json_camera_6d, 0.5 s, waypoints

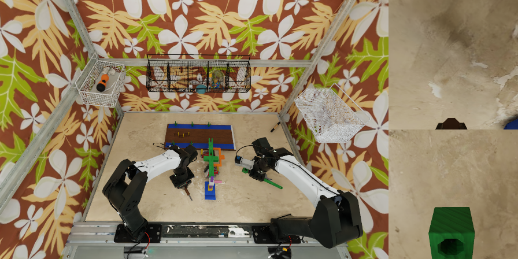R 286 218 835, -10 48 87, 42 -77 48, 12. L -48 284 828, 11 77 63, 86 -39 34, 12. Camera 874, 1 -63 -78
{"right": {"position": [0.286, 0.218, 0.835], "rotation": [-0.902, -0.413, 0.127, 0.420, -0.771, 0.478], "gripper": 0.012}, "left": {"position": [-0.048, 0.284, 0.828], "rotation": [-0.506, -0.503, 0.701, 0.856, -0.394, 0.336], "gripper": 0.012}}

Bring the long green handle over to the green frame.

{"right": {"position": [0.249, 0.234, 0.753], "rotation": [-0.940, 0.041, -0.338, -0.144, -0.948, 0.285], "gripper": 0.000}, "left": {"position": [-0.074, 0.208, 0.894], "rotation": [-0.912, -0.120, 0.393, 0.350, -0.728, 0.590], "gripper": 0.000}}
